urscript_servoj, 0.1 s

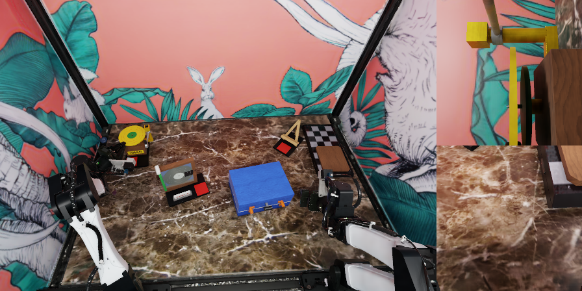R joints -1 67 13 17 3 2, 296 -321 51, 78 -9 -62, -11 -99 1, 96. L joints 28 139 73 68 59 89, 537 421 97, 86 -52 1, 1 0 -100, 4. Camera -86 54 827, 63 -3 -78, -6 -100 -1
servoj([-0.0253, 1.1729, 0.2190, 0.2935, 0.0485, 0.0435]) # right
rq_move(1) # right
servoj([0.4863, 2.4268, 1.2656, 1.1852, 1.0235, 1.5562]) # left
rq_move(244) # left

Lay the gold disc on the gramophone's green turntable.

servoj([0.4805, 2.4486, 1.2699, 1.1981, 1.0245, 1.5565]) # left
rq_move(255) # left
